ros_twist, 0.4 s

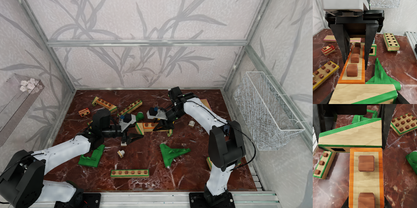R 295 -46 194, -17 76 -63, 98 21 -1, 31. L 265 21 211, 18 -95 -26, -98 -19 2, 63. Camera -130 -57 876, 64 0 -77, 0 -100 -1

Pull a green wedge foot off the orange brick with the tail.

right_twist: {linear: {x: 0.005, y: -0.006, z: -0.002}, angular: {x: -0.02, y: 0.00, z: 0.00}}
right_gripper: {position: 0.000}
left_twist: {linear: {x: 0.000, y: 0.000, z: -0.001}, angular: {x: 0.00, y: 0.01, z: 0.00}}
left_gripper: {position: 0.076}
